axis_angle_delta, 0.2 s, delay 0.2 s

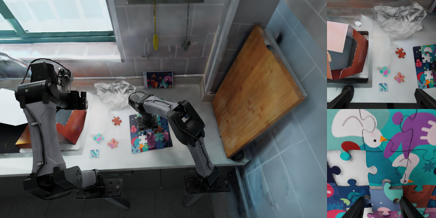R 290 20 19, -1 0 -100, 11 -99 0, 52. L 272 301 313, 49 2 -87, 1 -100 -2, 92. Camera -163 -34 919, 54 -3 -84, -4 -100 1

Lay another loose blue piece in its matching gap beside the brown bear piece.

right position: 0.1 -0.4 1.5; rotation: 0.67 0.69 -0.27 0.2; gripper: 4.7
left position: 0.0 0.0 0.0
